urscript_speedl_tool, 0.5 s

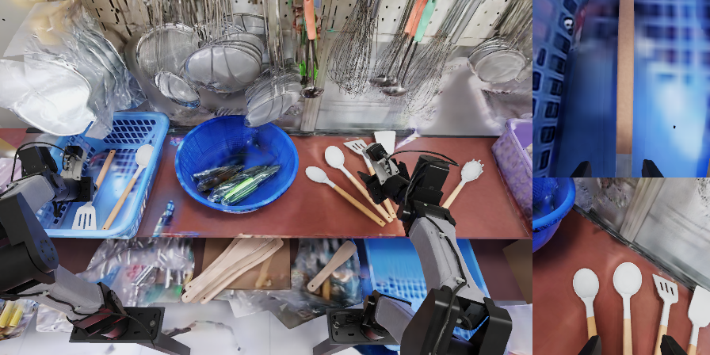R 277 645 464, -32 46 83, 81 -32 49, 45. L -504 760 468, -6 84 55, 100 6 3, 37. Camera 825, 1 83 56, 100 -2 0

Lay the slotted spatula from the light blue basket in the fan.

speedl(in_tool([0.120, -0.107, 0.028, 0.42, 0.27, -0.50]), a=5) # right
rq_move(130) # right
speedl(in_tool([0.000, -0.001, 0.000, -0.01, 0.00, 0.01]), a=5) # left
rq_move(154) # left
